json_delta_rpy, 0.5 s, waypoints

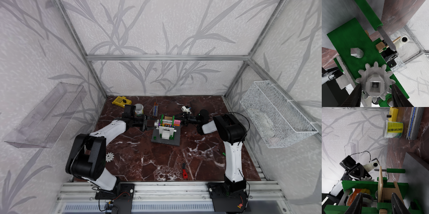R 416 -55 114, 14 99 1, 4 1 -100, 43. L 343 93 157, 16 -90 -41, 82 -11 56, 45. Camera -51 61 800, 64 -1 -77, -1 -100 0

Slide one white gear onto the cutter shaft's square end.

{"right": {"grip": 0.47}, "left": {"position": {"x": -7.4, "y": 22.9, "z": 2.9}, "rotation": {"roll": 0.7, "pitch": 1.2, "yaw": 0.5}, "grip": 0.49}}
